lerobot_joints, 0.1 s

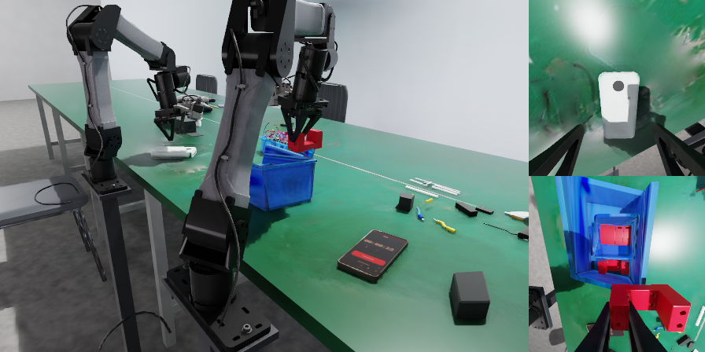R joints 27 119 119 -89 -10 -66, 342 -101 163, -7 17 -98, 100 6 -6, 21. L joints 25 91 65 -61 7 66, 262 417 80, 9 -8 -99, -65 -76 0, 92. Camera -200 -702 361, 56 75 -35, 80 -60 0
{"right_j1.pos": 26.7, "right_j2.pos": 118.8, "right_j3.pos": 119.0, "right_j4.pos": -88.5, "right_j5.pos": -9.8, "right_j6.pos": -66.3, "right_grip.pos": 23, "left_j1.pos": 25.1, "left_j2.pos": 91.0, "left_j3.pos": 64.9, "left_j4.pos": -60.6, "left_j5.pos": 7.2, "left_j6.pos": 65.8, "left_grip.pos": 100}

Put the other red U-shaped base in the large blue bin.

{"right_j1.pos": 33.1, "right_j2.pos": 118.6, "right_j3.pos": 122.7, "right_j4.pos": -89.0, "right_j5.pos": -10.3, "right_j6.pos": -58.3, "right_grip.pos": 0, "left_j1.pos": 25.1, "left_j2.pos": 91.0, "left_j3.pos": 64.9, "left_j4.pos": -60.6, "left_j5.pos": 7.2, "left_j6.pos": 65.8, "left_grip.pos": 100}
